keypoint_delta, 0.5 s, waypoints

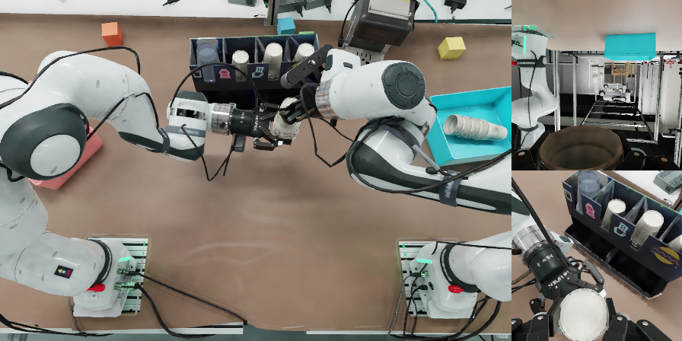R 101 674 401, -35 85 40, 75 0 66, 51. L 117 794 395, 99 -1 -16, 16 0 99, 74. Camera 1033, 2 95 32, 100 -2 0

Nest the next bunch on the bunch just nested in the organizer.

R500390510530500526470500474 L500503500494502460506502540
